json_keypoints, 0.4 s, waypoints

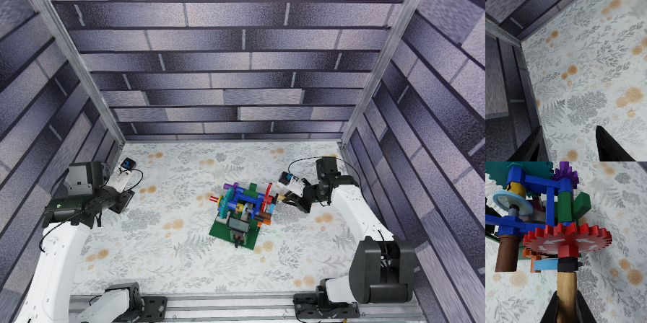R 305 -201 172, 27 62 -73, 93 -38 2, 17. L 285 335 272, 67 7 -74, -35 -85 -40, 56. Camera -115 -36 903, 63 -1 -78, -2 -100 0
{"right": {"points": [272.6, -275.5, 260.4, 287.6, -193.6, 172.0, 322.1, -207.6, 172.7]}, "left": {"points": [204.9, 326.8, 361.3, 271.7, 303.3, 257.4, 298.1, 367.5, 287.3]}}

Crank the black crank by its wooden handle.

{"right": {"points": [257.9, -266.0, 251.1, 274.7, -188.3, 160.7, 293.2, -195.7, 159.9]}, "left": {"points": [204.9, 326.6, 360.5, 272.1, 302.4, 257.0, 298.4, 366.6, 286.5]}}
